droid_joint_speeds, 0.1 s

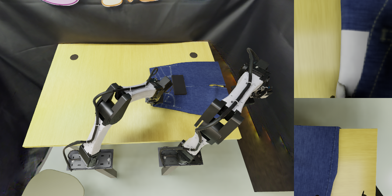R joints -47 92 90 -74 14 42, 201 -498 212, -1 -33 -94, -100 -1 1, 39. L joints -50 128 95 -44 -14 -44, 341 -103 22, 34 0 -94, -7 -100 -2, 10. Camera -156 -31 877, 51 -3 -86, -4 -100 2

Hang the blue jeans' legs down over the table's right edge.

[0.00, 0.00, 0.00, 0.00, 0.00, 0.00, 0.56, 0.00, 0.01, 0.01, -0.01, 0.00, 0.00, 1.00]
